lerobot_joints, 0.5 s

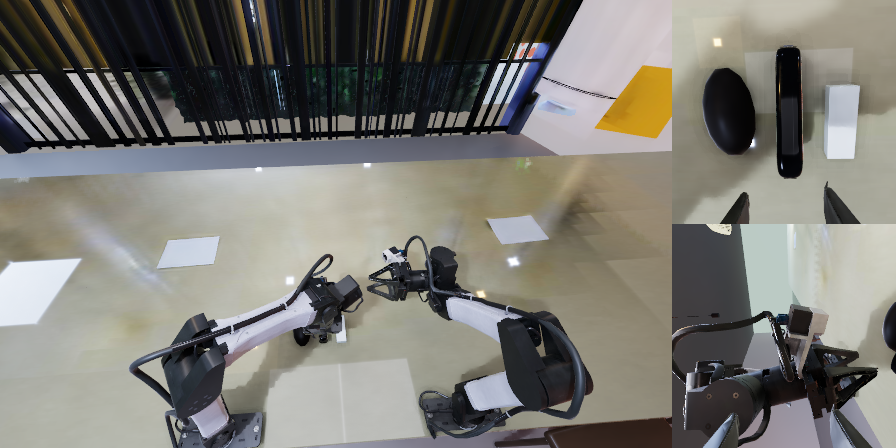R joints 9 85 36 38 -78 81, 277 -98 226, 3 100 -3, -3 -3 -100, 53. L joints -56 101 79 -63 -11 -55, 217 48 109, 21 4 -98, 0 -100 -4, 44. Camera -79 22 861, 67 -4 -74, -6 -100 0
{"right_j1.pos": 9.4, "right_j2.pos": 85.2, "right_j3.pos": 35.9, "right_j4.pos": 37.6, "right_j5.pos": -78.4, "right_j6.pos": 80.8, "right_grip.pos": 58, "left_j1.pos": -56.1, "left_j2.pos": 101.4, "left_j3.pos": 79.0, "left_j4.pos": -63.3, "left_j5.pos": -10.9, "left_j6.pos": -55.1, "left_grip.pos": 47}

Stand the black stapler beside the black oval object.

{"right_j1.pos": 9.4, "right_j2.pos": 85.2, "right_j3.pos": 35.9, "right_j4.pos": 37.6, "right_j5.pos": -78.4, "right_j6.pos": 80.8, "right_grip.pos": 58, "left_j1.pos": -56.2, "left_j2.pos": 99.3, "left_j3.pos": 80.8, "left_j4.pos": -64.1, "left_j5.pos": -11.8, "left_j6.pos": -55.2, "left_grip.pos": 49}
